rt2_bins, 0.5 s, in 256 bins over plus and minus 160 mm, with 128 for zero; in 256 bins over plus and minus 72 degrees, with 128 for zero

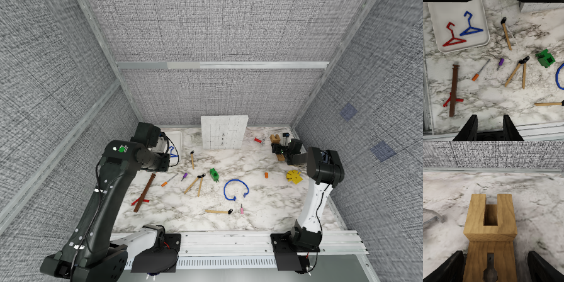R 562 -401 14, 88 3 -48, 4 -100 0, 74. L 245 265 283, 40 -4 -91, -10 -100 0, 31. Camera -57 67 796, 64 0 -77, 0 -100 0

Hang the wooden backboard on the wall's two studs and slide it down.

0 128 128 128 128 128 128 50 128 128 128 128 128 128 172
